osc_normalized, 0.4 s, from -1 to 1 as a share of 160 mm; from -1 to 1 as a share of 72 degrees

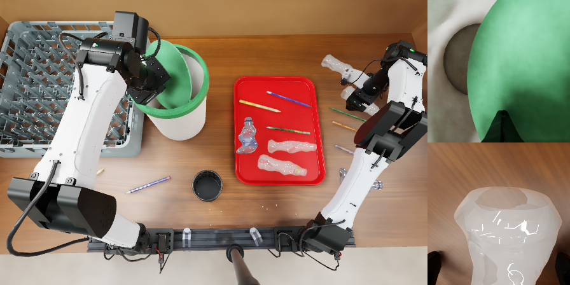R 467 -501 16, 5 -3 -100, 74 -67 6, 88. L 397 171 233, 33 -15 -93, 55 -77 32, 0. Camera 63 30 785, 31 0 -95, -2 -100 0

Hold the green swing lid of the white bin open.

[0.005, 0.007, 0.000, 0.000, 0.000, 0.000, -0.86, 0.012, -0.077, -0.066, 0.002, 0.001, -0.001, 1.00]
